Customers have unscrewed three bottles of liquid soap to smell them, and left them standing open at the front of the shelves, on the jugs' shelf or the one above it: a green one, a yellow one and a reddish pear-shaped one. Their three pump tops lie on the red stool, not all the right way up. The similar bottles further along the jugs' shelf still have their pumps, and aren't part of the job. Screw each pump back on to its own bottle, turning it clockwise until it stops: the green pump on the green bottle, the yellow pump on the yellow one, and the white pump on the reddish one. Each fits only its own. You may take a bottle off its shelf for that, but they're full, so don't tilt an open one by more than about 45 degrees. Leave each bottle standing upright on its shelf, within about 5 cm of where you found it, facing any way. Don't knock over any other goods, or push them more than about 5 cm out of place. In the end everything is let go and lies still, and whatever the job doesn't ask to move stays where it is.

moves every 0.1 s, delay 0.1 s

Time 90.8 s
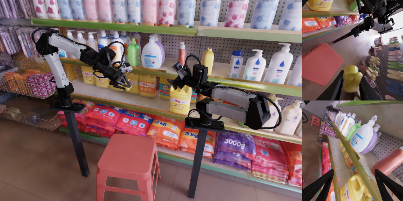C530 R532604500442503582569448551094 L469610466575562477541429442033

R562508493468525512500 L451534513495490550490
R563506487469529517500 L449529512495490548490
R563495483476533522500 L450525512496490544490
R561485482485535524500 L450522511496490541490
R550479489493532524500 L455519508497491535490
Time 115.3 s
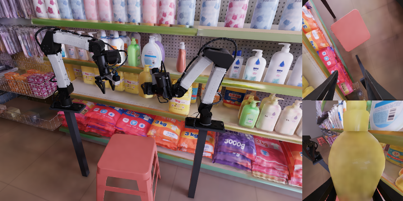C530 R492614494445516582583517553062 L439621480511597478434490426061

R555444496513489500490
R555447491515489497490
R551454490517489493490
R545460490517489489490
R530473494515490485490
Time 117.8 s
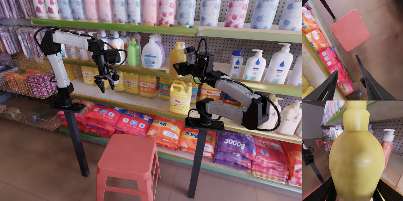C530 R534586498443501582582498557062 L438621480511597477433490427061

R501494501502501502490
R501494501502501502490
R501494501502501502490
R501494501502501502490
R501494501502501502490
R501494501502501502490
R501494501502501502490
R500494501502500502490
R502494501502501502490
R503494502502502502490
R511493507503506502490
R520492512503511502490
R534491518503518502490
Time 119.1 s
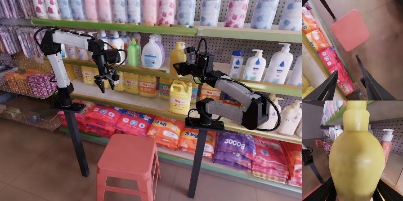C530 R535586499445502584583498555062 L438621480511597477433490427061

R543491521503522501490
R552491521503526501490
R556490519503527501490
R556490515503527501490
R556490512503526501490
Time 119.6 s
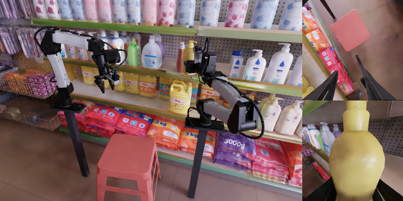C530 R551586508473501596596498527062 L438621480511597477433490427061

R555490513504525500490
R555488515504524500490
R546487521505519500490
R539486526505515500490
R526485528507509499490
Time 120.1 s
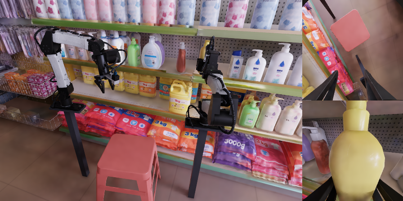C530 R577587518513505599599498487062 L438621480511597477433490427061

R518482527508505499490
R511481519510503498490
R507480512511502498490
R505487505511501498490
R504498501509501499490
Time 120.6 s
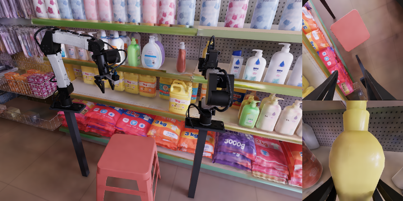C530 R582590528518507598598498482062 L438621480511597477433490427061

R504510499507501499490
R503521499503501499490
R503537500495500501490
R503546500489500502490
R502536499491500502490
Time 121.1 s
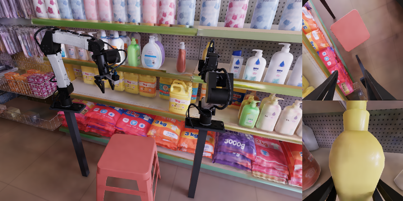C530 R583594529519503598598498481062 L438621480511597477433490427061

R501526498494500501490
R501525498494500501490
R500525498494500501490
R500525498493500501490
R500525498493500501490
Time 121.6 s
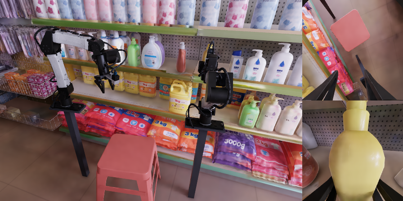C530 R583595529519504598598498481062 L438621480511597477433490427061

R500524499493500502490
R500524499493500502490
R500512499496500501534
R500500499500500500534
R500497499499500500529
